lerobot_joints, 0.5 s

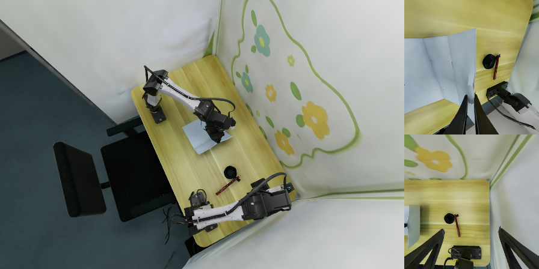R joints -14 77 99 -85 -7 -11, 274 -374 319, 47 2 -88, 0 -100 -2, 92. L joints -54 103 84 -45 15 -58, 221 -44 145, 4 -48 -88, 0 -88 48, 9. Camera 19 -282 1320, 12 25 -96, 90 -44 0
{"right_j1.pos": -13.6, "right_j2.pos": 77.5, "right_j3.pos": 99.1, "right_j4.pos": -85.0, "right_j5.pos": -6.8, "right_j6.pos": -11.1, "right_grip.pos": 100, "left_j1.pos": -54.0, "left_j2.pos": 103.5, "left_j3.pos": 83.8, "left_j4.pos": -45.5, "left_j5.pos": 15.0, "left_j6.pos": -57.7, "left_grip.pos": 10}

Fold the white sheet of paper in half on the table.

{"right_j1.pos": -13.6, "right_j2.pos": 77.5, "right_j3.pos": 99.1, "right_j4.pos": -85.0, "right_j5.pos": -6.8, "right_j6.pos": -11.1, "right_grip.pos": 100, "left_j1.pos": -42.7, "left_j2.pos": 88.1, "left_j3.pos": 65.7, "left_j4.pos": -40.1, "left_j5.pos": 28.1, "left_j6.pos": -48.0, "left_grip.pos": 0}
